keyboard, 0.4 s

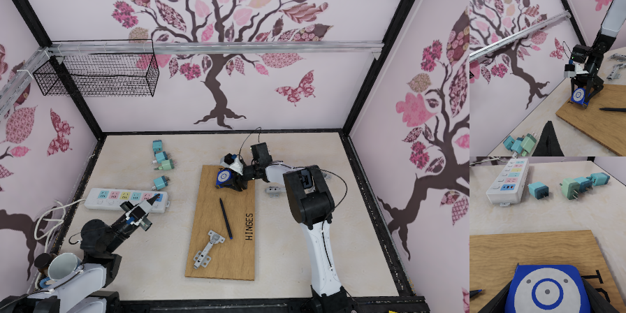R -48 837 578, -90 43 8, 10 1 100, 64. L -241 676 399, 64 -9 76, 69 51 -51, 0. Camera 883, -1 77 63, 100 1 0

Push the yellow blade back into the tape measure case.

R> a1 w1 i1 j1 x41
